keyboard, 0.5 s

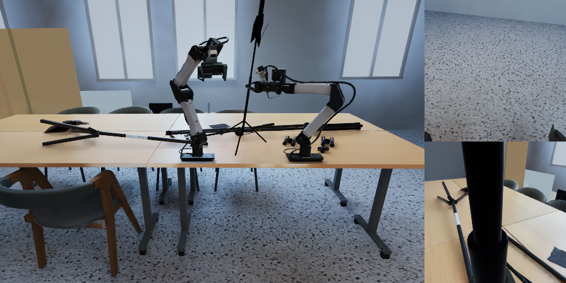R 212 192 1503, -87 1 50, 50 -1 87, 15. L 8 112 1133, 13 43 -89, -99 0 -15, 91. Camera 594, 0 34 94, 100 1 0

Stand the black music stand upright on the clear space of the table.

R> d1 x15
